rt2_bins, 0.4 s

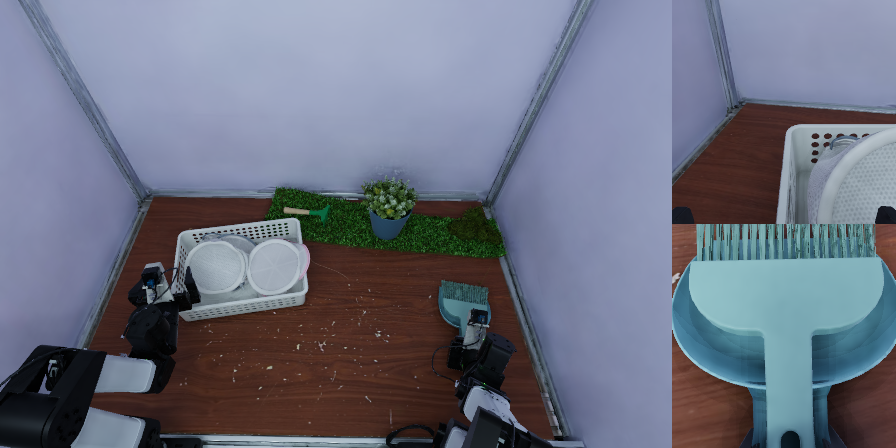R 250 -392 19, 74 -14 -66, -18 -98 0, 30. L 350 330 146, 97 25 -6, 25 -97 -5, 93. Camera -107 -77 907, 63 1 -77, 2 -100 0

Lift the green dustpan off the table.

0 126 139 161 127 127 128 202 105 108 135 104 159 127 39
